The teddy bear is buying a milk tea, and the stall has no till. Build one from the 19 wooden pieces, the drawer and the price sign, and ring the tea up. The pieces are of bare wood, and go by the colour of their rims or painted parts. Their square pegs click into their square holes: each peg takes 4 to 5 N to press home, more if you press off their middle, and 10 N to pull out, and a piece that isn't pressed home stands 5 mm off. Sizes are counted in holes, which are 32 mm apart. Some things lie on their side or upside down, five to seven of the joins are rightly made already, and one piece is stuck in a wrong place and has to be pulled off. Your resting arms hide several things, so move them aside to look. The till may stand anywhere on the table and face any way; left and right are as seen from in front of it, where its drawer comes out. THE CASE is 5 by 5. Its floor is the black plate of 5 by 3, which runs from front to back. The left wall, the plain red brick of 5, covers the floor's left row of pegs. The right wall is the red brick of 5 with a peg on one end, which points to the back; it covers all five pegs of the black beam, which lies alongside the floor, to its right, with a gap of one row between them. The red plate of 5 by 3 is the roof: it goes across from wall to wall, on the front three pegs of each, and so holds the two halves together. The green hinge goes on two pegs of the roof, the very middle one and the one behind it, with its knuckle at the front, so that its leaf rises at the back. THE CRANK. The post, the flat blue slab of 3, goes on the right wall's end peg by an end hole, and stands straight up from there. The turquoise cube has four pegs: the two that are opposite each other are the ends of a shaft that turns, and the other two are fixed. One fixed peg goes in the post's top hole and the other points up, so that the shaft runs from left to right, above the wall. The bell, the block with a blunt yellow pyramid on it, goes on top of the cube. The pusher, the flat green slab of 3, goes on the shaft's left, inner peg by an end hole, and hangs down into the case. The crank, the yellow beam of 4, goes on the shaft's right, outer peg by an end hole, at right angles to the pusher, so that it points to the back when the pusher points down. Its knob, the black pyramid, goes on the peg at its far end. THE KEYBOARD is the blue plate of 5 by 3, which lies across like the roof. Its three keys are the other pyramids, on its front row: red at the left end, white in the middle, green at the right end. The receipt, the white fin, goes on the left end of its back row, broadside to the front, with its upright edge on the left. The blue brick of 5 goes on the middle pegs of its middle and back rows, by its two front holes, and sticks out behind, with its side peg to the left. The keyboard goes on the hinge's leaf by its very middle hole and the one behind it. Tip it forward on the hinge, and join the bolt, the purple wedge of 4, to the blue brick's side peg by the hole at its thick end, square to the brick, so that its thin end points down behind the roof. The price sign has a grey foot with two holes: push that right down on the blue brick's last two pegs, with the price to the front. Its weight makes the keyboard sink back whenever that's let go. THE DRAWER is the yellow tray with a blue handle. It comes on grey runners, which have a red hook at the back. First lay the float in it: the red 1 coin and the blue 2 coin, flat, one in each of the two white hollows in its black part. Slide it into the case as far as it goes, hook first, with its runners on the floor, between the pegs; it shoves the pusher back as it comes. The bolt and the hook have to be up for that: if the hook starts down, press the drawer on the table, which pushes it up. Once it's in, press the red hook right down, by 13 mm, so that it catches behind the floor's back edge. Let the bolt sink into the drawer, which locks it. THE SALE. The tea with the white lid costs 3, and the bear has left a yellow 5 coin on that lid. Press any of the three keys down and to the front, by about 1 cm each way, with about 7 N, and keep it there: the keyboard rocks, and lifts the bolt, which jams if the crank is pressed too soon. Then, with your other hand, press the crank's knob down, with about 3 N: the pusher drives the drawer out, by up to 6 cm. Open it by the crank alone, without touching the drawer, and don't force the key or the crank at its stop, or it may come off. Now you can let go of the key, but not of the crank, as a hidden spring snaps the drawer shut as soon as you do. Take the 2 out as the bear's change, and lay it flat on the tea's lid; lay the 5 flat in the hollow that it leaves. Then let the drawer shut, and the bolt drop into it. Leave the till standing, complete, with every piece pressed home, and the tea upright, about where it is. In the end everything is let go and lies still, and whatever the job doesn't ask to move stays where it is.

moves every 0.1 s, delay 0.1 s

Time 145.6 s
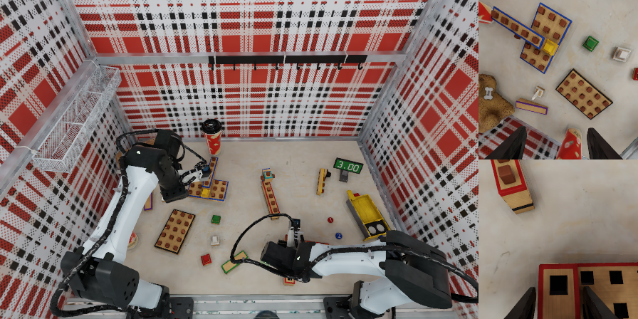C550 R546711331510577563599498486047 L456659356505595531533527410059

hold
hold
hold
R500500500499500501470
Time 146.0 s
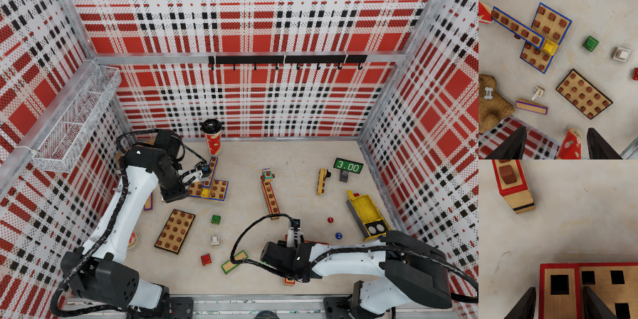C550 R546711331509577564599499487047 L456659356505595531533527410059

R500500500499499501470
R500500500499499501484
R500500500499500501487
R500500500499499501487
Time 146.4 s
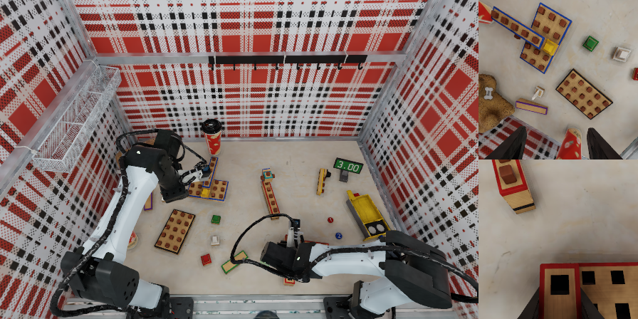C550 R546711331509577564599499487031 L456659356505595531533527410059

R500500500499499501487
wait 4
R499490500500500500490
R499481501
R499466499499501502490
R497452498498501506490
R496452498498501507490
R497455491493502511490 L508495500506502496500
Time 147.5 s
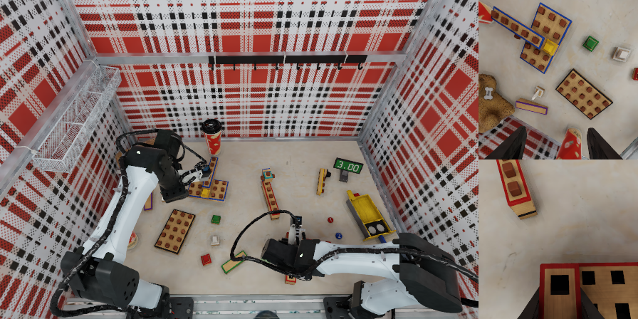C550 R545701331507577564599503486031 L456659356505595531533527410059

R500461484488503513490 L516490500512505492500
R495466482485504517490 L522485499518507488500
R489469485484504520490 L526478499522508486500
R482476489483504521490 L528474501524509485500
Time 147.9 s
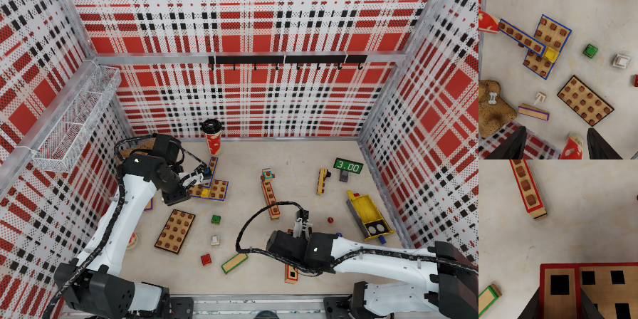C550 R544691327498583555597515481031 L459658354513590541531535412059

R476479492482504522490 L528474503523510485500
R470476495483502524490 L528474503523510485500
R465473497484502526490 L528474502523511485500
R462470500484500527490 L528472498523512485500
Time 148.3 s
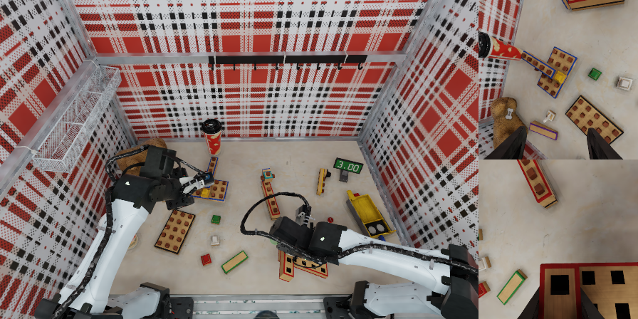C550 R539688326487589544593527473031 L465653352527579555530547417059

R458468502485499528490 L527469496524512485500
R455465507486498529490 L526467494524512486500
R453462508487497531490 L526467493525513486500
R453456511489497532490 L525467491525513486500
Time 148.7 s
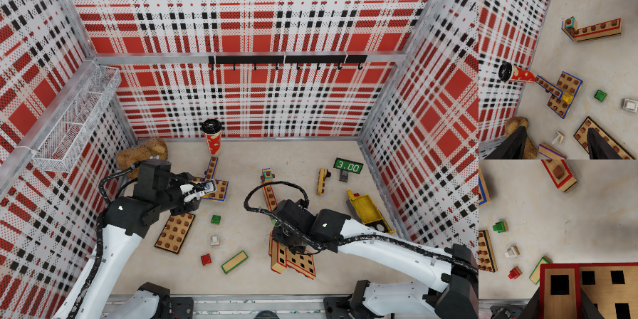C550 R531683328470590531585540465031 L472647349542563565528559425059

R453452513490496533490 L524467489525513487500
R453446515492494534490 L523466487525514487500
R454443517493493534490 L521466485525514487500
R463451512496493528490 L516472491519510490500
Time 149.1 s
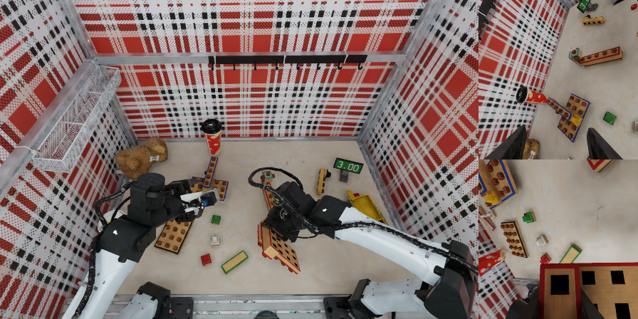C550 R522676332450584522573554458031 L478641344556544570527571435059

R465447512497492528490 L516473489519510491500
R467443513497492528490 L516472487520511491500
R470445514498492526490 L513479488517509492500
R470440516500491528490 L513477486517509492500
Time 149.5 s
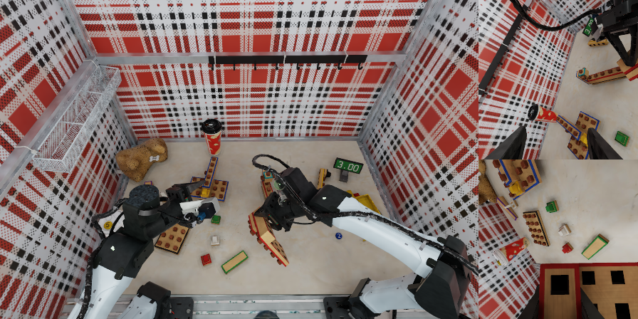C550 R515667338434574515562564454031 L482637339567526570527578444059

R471437515500490529490 L514473484519510491500
R474439514501490527490 L512477486518509492500
R474435516502489527490 L514479489517508493500
R475432516503488528490 L517478493516508493500
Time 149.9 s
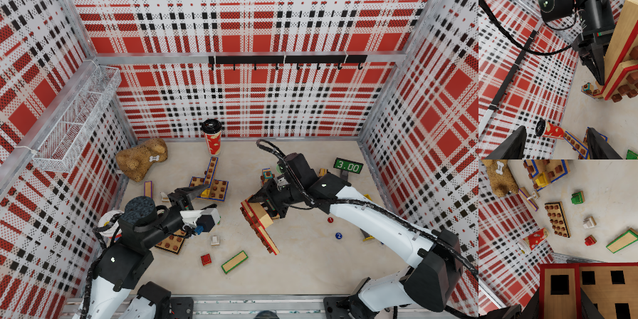C550 R510659343424564511553571453031 L485633335573515567528583451059

R476432516503488527490 L518479495515507493500
R477436515504488525490 L515482501512504494500
R478440512504488522490 L513485506509501496500
R480445509504489520490 L511488509507499497500
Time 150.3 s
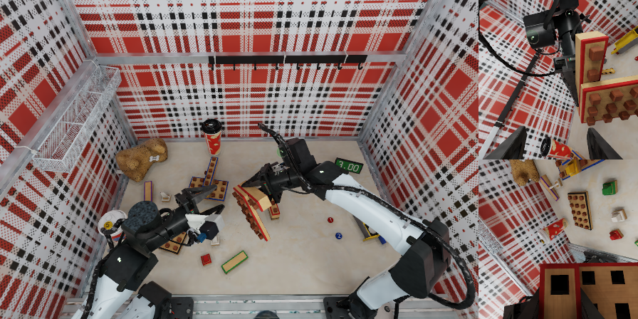C550 R505650350415552506544577454031 L491631333579505561527586457059

R483449507504490518490 L508491509506498497500
R487454504505491517490 L505490508506497497500
R489456503505491515490 L501490506505497497500
R491458502506492514490 L500491504505498497500
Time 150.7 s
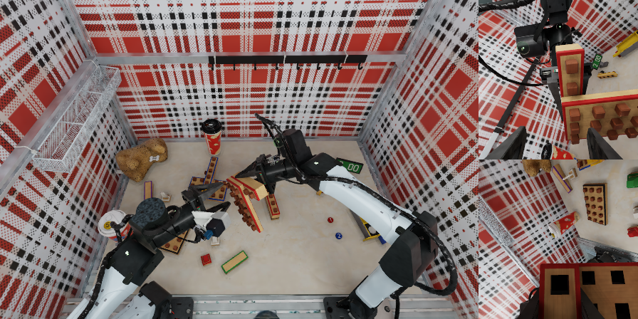C550 R501644353411545502539580454031 L494630335580504560527586458059

R492458503506492514490 L498492503504498498500
R493460502506492514490 L498493503504498498500
R493461502506492513490 L499493502504498498500
R492461502506492513490 L499494502503498498500
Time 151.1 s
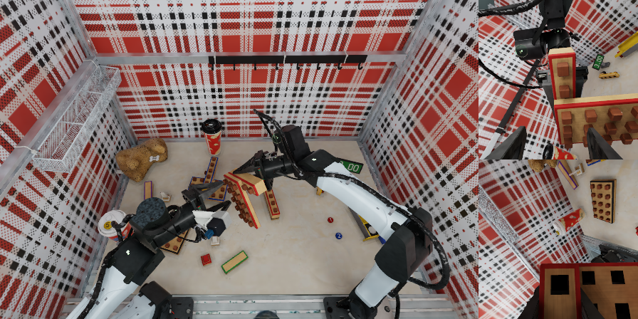C550 R499642355409542500537581454031 L494630335580503560528587459059

R494462500506493512490 L498494503503498498500
R496463498506493512490 L499494502503498498500
R498465497506494511490 L499494502503499498500
R498466497507494511490 L499494502503498498500
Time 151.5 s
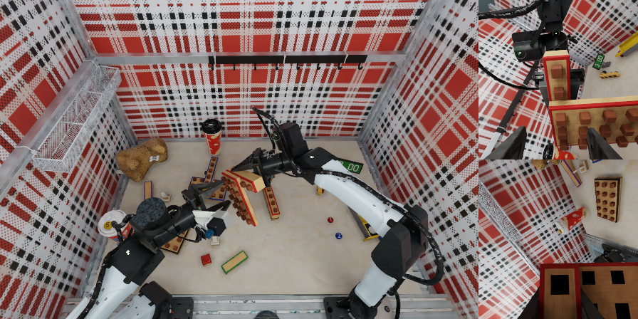C550 R498641356408540499536581454031 L494630335579503561528587459059

R498466498507494511490 L499494502503499498500
R498466497507494510490 L499494502503499498500
R499467497506494510490 L499494502503499498500
R499467497506494510490 L499494502503499498500
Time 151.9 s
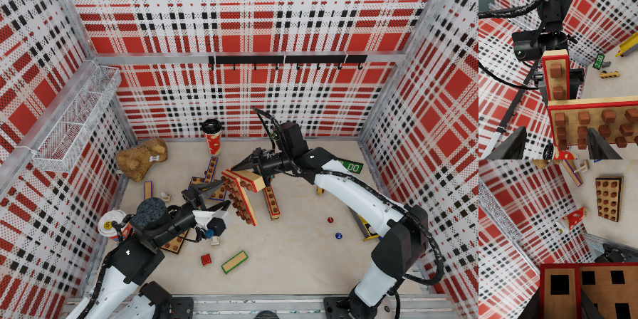C550 R497640356408539499535582455031 L494630335579503561528587459059

R499468497506494510490 L499494502503499498500
R499468497506494510490 L499495501503499498500
R498468497506494510490 L499496501503499499500
R498468497506494510490 L499497501
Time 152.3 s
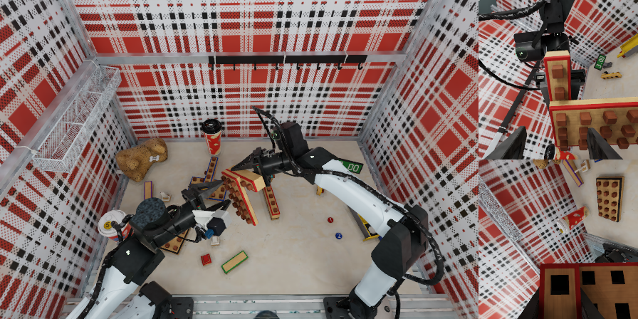C550 R497640357408539499535582455031 L494629335579502561529587460059

R498468497506494510490 L499496501
R498468497506494510490 L499496501
R498468497507494510490 L499496501
R499471497506495509490 L499496501
R499480496504495507490 L500496501
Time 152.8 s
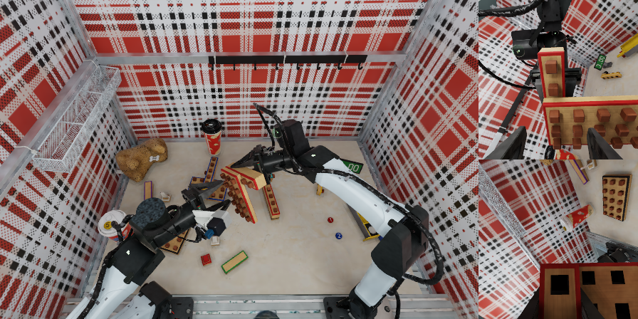C550 R497637357407536499533584457031 L494629335579502561529587460059

R500486495503496505490 L500496501
R500487495502496504490 L500497501
R500488495502497504490 L499498502
R500488496502497504490 L499498502
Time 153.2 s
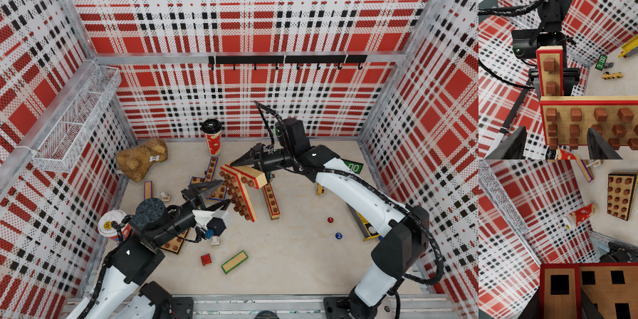C550 R497635357406534498532585458031 L494628335579501561529587461059

R500488496502497503490
R500488496502497503490
R500488496502497503490
R501491495502497503490
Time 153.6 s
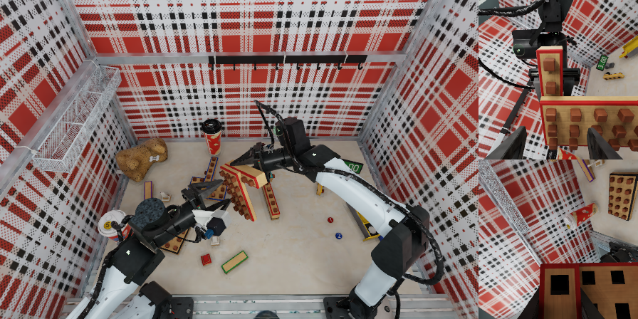C550 R497635357406534498531586459031 L494628335579500561529588462059

R501492495502497503490
R501492495502497503490
R501492495502497503490
R501492495501497503490
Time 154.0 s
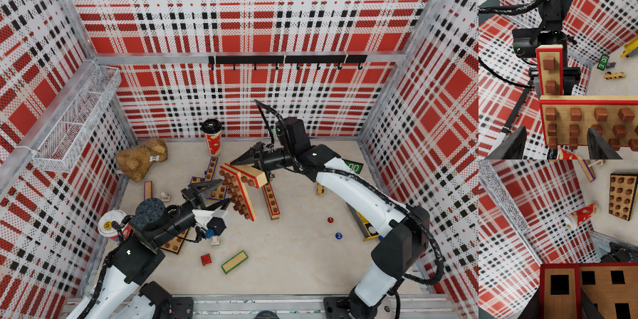C550 R497634357406533498531586459031 L494628336579500562530588462059

R501492495501497503490
R501493496502497502490
R501493496502498502490
R501493497502498502490
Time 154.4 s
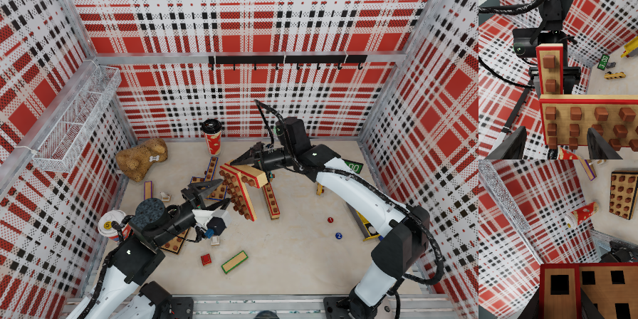C550 R497634357406533497531586459031 L494628336579500562530588462059

R501493496502498502490
R501493496502498502490
R501493497502498502490
R501493497502498502490
R501493497502498502490
R501493497502498502490
R501493497502498502490
R501493497502498502490
R501494497
R500494498
R500495498
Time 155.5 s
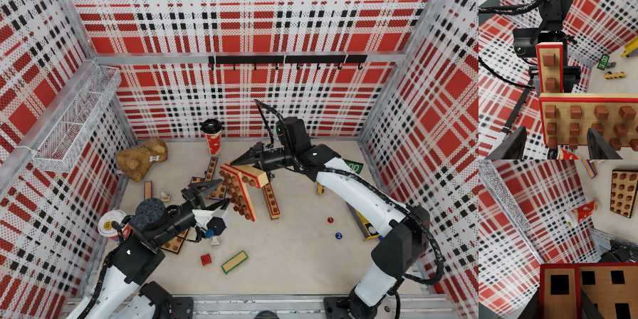C550 R497634356405532496531586459031 L494628336579500562530588462059

R500495498
R500495498
R500495498
R500495498
R501496498
R501496498
R501496498
R501496498
R501496498
R501497499
R501496498
R501496498
R501497499
R501496499
R501496499 L501505502498500500500
R501496499 L501509505
R501497499 L501509505497500500500
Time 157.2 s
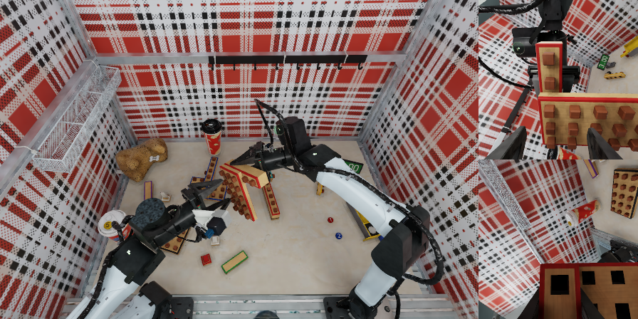C550 R497633356405532496530587460031 L494629336579500562530588462059

R501497499 L503505505
R501497499 L504498505
R501496499 L505496505
R501497499 L506495505
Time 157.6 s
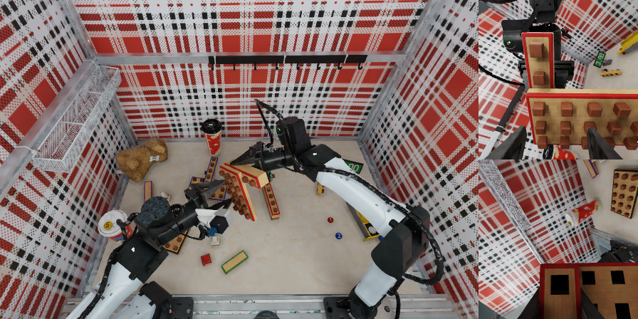C550 R497633356405532496530587460031 L495632338579503562528587460059

R501497499 L505493504
R501497499 L505491503
R501497499 L503490503
R501497499 L503489503501499497500
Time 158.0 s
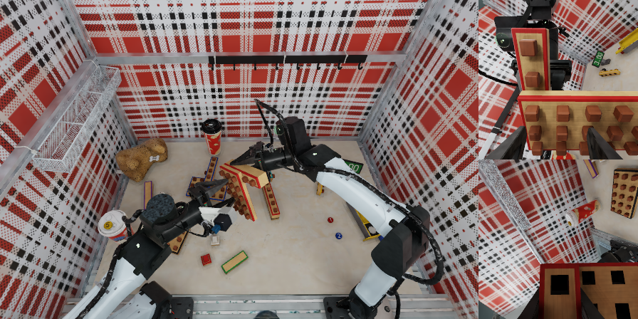C550 R497633356405532496530587460031 L497633339579505561527587459059

R501497499 L501489502502499497500
R501497499 L501488500502500497500
R501497499 L500488500502500497500
R501497499 L500489500
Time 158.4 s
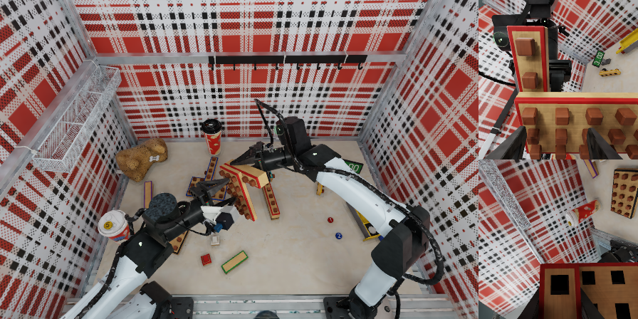C550 R497633356405531496530587461031 L498633340579504562528587459059

R500498499 L500489499
L499489499
L499489499
L500490499
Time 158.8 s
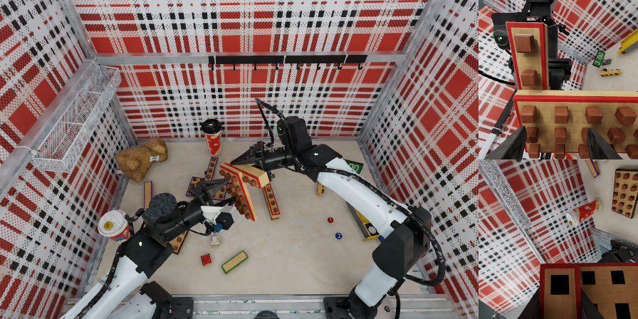C550 R497632356405531496530587461031 L498633340579504562528587459059

L500490499
L500490499
L500490499
L500490499
L500490499
L500490500
L500490500
L500491499
L499490499
L499491499
L500491500
L500491500
L500491500
L499491499
L499491499
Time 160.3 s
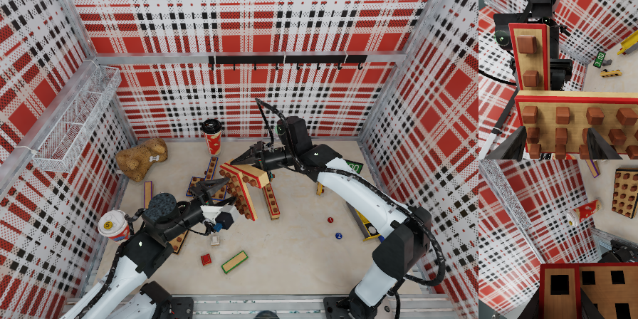C550 R497632356405531496530587461031 L498632340579503562529587459059

L499492499
L500494500
L500495500
L500495500
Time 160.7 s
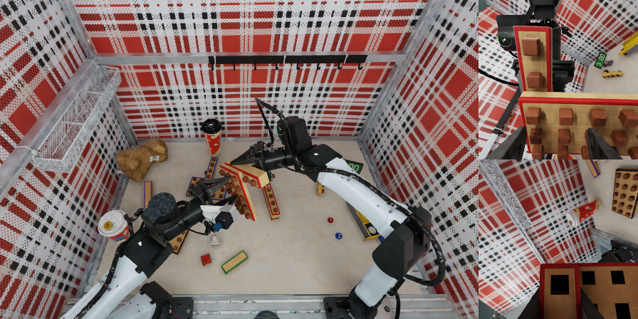C550 R497632356405531496530587461031 L498632340579503562529587459059

L499495499
L500495499
L500494499
L500494499
L501492498
L501492498502500500500
L501495498
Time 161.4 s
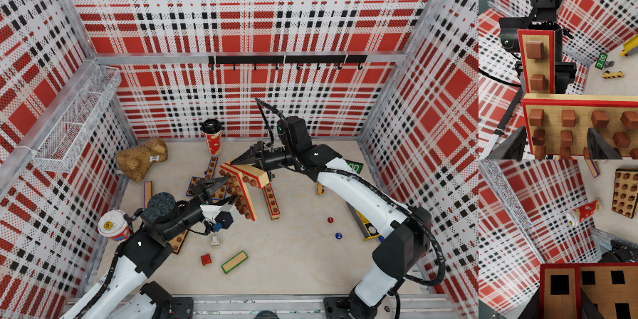C550 R497632356405531496530587461031 L498631340579502562529587460059

L500497500
L499498500
L499498500
L499497500
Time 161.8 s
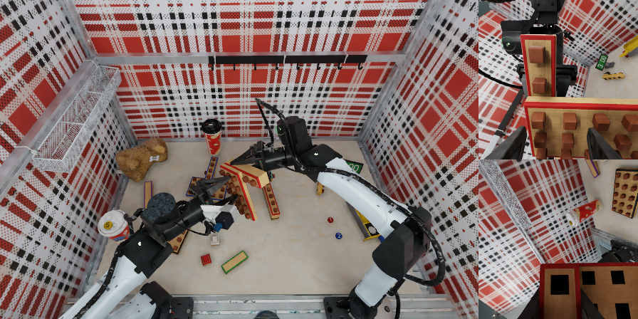C550 R497632356405531496530587461031 L498630339579501562529587460059

hold
hold
L499498500
L499498500
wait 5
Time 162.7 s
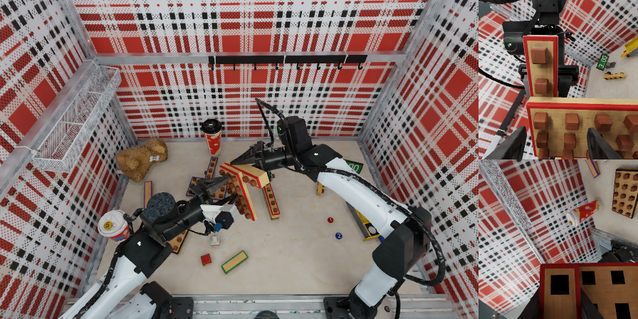C550 R497632356405531496530587461031 L498630339579501562529587461059

hold
hold
hold
hold
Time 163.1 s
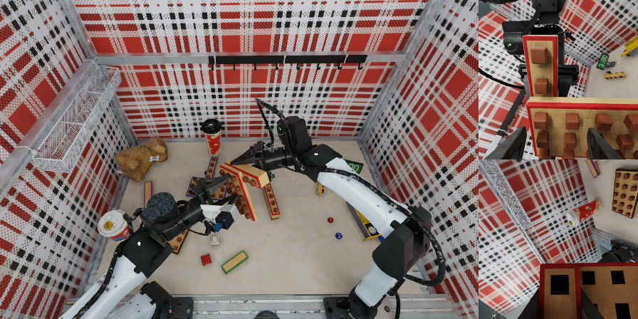C550 R497632356405531496530587461031 L498630339579501562529587461059

hold
L501500501
L502500502
L504499503
L505498503
L506497503
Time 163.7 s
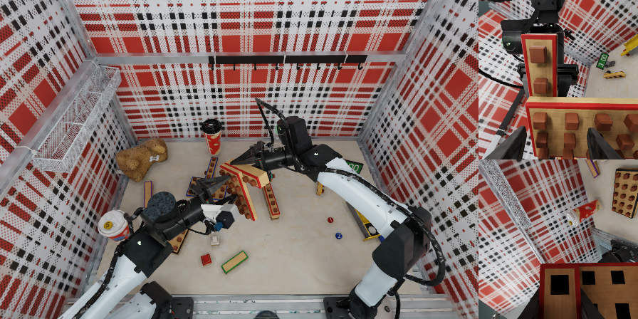C550 R497632356405531496530587461031 L498630340578502562529587461059

L505496503
L504495503
L504494503
L503493501502500498500
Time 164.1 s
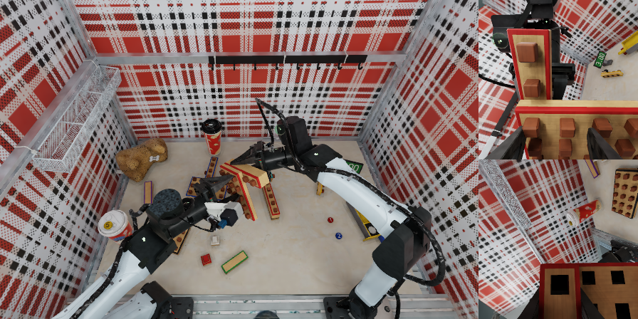C550 R497632356405531496530587461031 L500632341578505562527587459059

L502493500502500498500
L501493500502500498500
L501494500502500498500
L501493500502501498500
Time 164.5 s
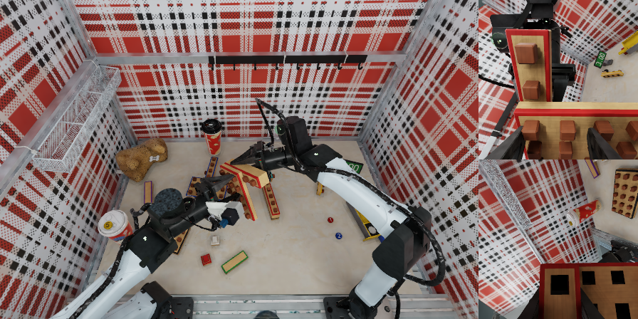C550 R497632356405531497530587461031 L501631342578505562528587459059

L501494500502501498500
L501494499502501498500
L502494499502501498500
L502494499502501498500
L501494500502500498500
L501494500502501498500
L501494499502501498500
L501494499502501498500
L501494499502501498500
L501494500502501498500
L501494499502501498500
L502494499502501498500
L501494499502501498500
L501494500502500498500
L501494500502500498500
L501494500502501498500
L501494499502501498500
L501494499502501498500
L502494499502501498500
L501494500502501498500
L501493499502501498500
L501493499502501497500
L501493499502501498500
L501493499502501498500
L501493499502501498500
L501493499502501498500
L501494499502501498500
L501494499502501498500
L501495499
L501495499
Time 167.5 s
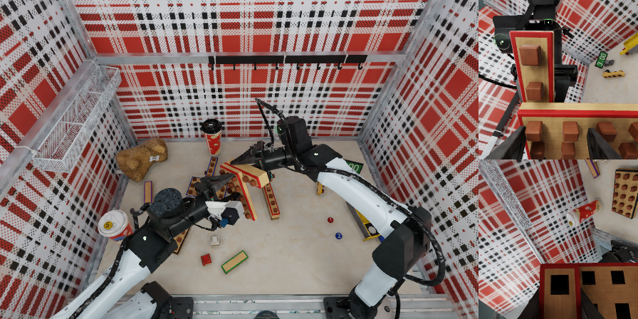C550 R497632356405531497530587461031 L501631342578504562528587460059

L501496499
L501496499
L501496499
L501496499
L501496499
L501496499
L501497499
L501496499
L501497499
L501498499
L501498499
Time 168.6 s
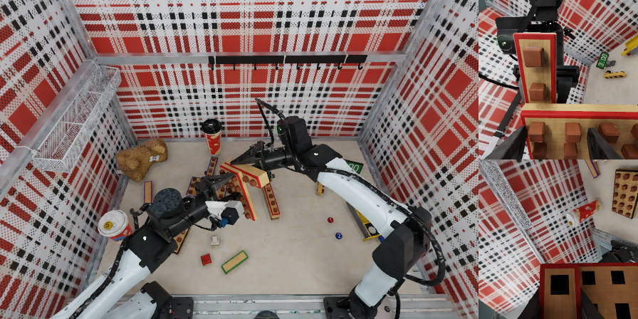C550 R497632356405531497530587461031 L501630342578503562528587460059

L501498499
L502498499
L501498499
L501498499
L501498498
L501498498
L501498498501501499473
L501498499501501499473
L501498499501501499485
L501499499500501499487
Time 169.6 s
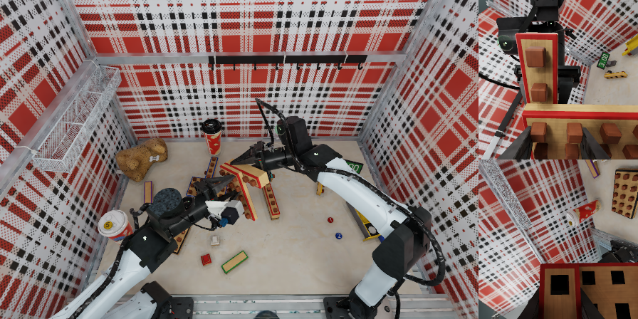C550 R497632356405531496530587461031 L500630342578503563529587461045

L501499498500501499487
L501499498500501499487
L501499499
hold
hold
hold
L501499499
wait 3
R500500500500500500517
R500500500500500500517
R500500500500500500514
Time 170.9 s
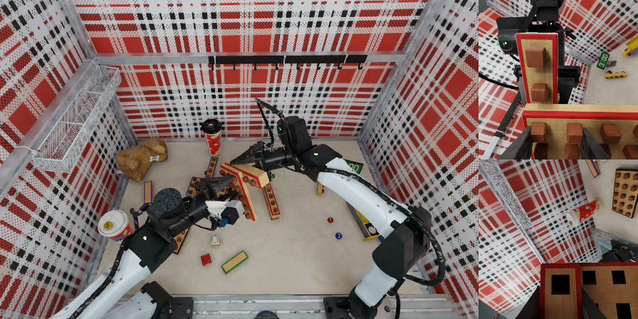C550 R497632356405530496529587461046 L501630342578503562529587460045

R501503501 L500498499
R501504501 L499497499
R501505501 L499498499
R506503501 L499497499
R511502501 L499497499
R518500501 L499497499
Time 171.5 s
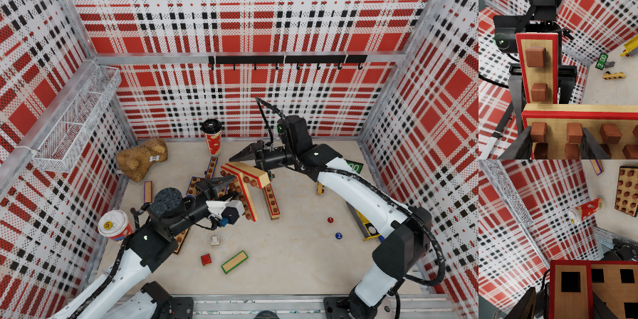C550 R497631356405529495529588461047 L501630342578503562529587459045

R523498501 L499498499
R521497499 L499498499
R519495495 L499498499
R517495492 L499498499
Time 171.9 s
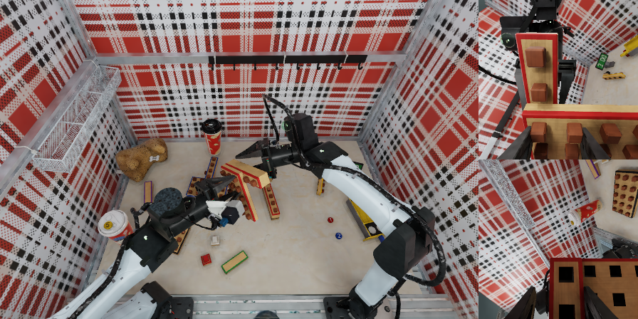C550 R502631358404529496528587460047 L501630342578503562529587459045

R517495493 L499498499
R516496494 L499498499
R515497494 L498497500
R515497494 L498498500
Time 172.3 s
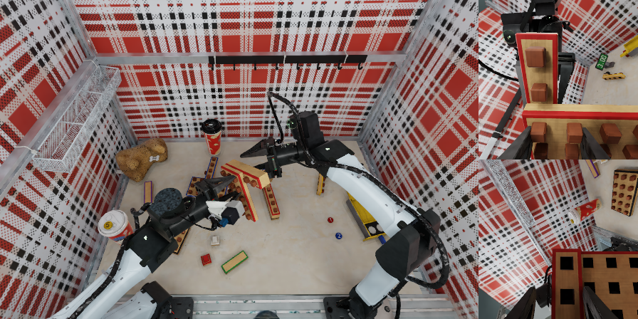C550 R505629358404529496528587460047 L501630342579503562529587459045

R515496493 L499498501
R512497493 L499498501
R509498493 L499498501
R507499493 L499498501
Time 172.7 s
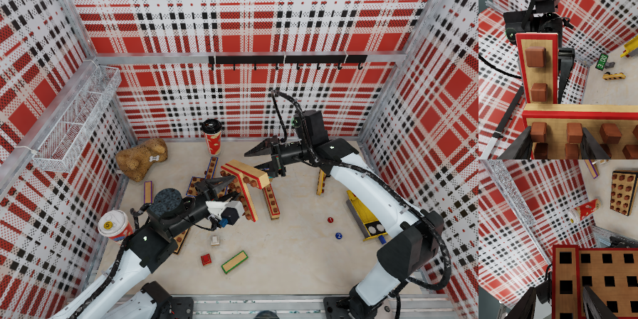C550 R507629358404529496528587460047 L501630342579503562529587459045

R506500494 L499498501
R506499494 L499498501
R506499495 L499498501
R506499495
R506499495
R506500495
R506500495
